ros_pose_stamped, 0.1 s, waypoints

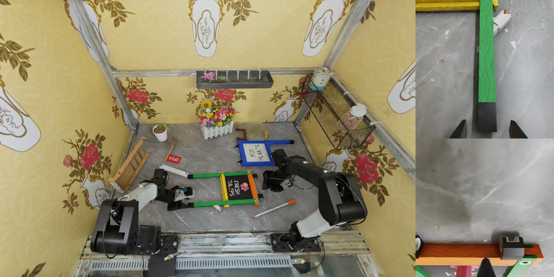R 239 -219 46, -2 33 -94, -100 -7 0, 0. L 171 172 50, 1 -70 -72, -100 -3 1, 41. Camera -140 64 889, 65 0 -76, -1 -100 -1
right_pose: {position: {x: 0.2389, y: -0.2189, z: 0.0462}, orientation: {x: -0.721, y: 0.671, z: 0.124, w: 0.115}}
right_gripper: {position: 0.0000}
left_pose: {position: {x: 0.1714, y: 0.1722, z: 0.0502}, orientation: {x: 0.666, y: -0.644, z: 0.267, w: 0.267}}
left_gripper: {position: 0.0407}

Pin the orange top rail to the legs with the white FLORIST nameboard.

right_pose: {position: {x: 0.2387, y: -0.2190, z: 0.0462}, orientation: {x: -0.720, y: 0.673, z: 0.125, w: 0.118}}
left_pose: {position: {x: 0.1737, y: 0.1784, z: 0.0708}, orientation: {x: 0.667, y: -0.644, z: 0.265, w: 0.265}}
left_gripper: {position: 0.0415}
